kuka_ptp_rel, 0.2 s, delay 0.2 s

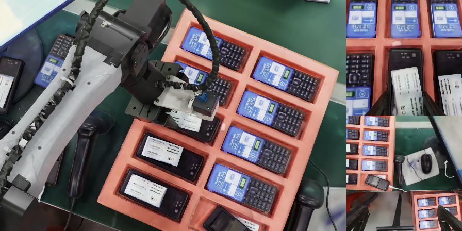R joints -13 77 98 -83 -5 -11, 277 -248 322, 48 -2 -88, -2 -100 1, 93. L joints -9 139 126 -75 34 84, 458 29 96, -6 -56 -83, -100 7 3, 46. Camera 282 -24 815, 23 8 -97, 34 -94 0

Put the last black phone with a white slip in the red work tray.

L: PTP_REL {A1 -0.01, A2 0.00, A3 0.09, A4 -0.03, A5 0.00, A6 -0.01}
L: GRIP(35.6)
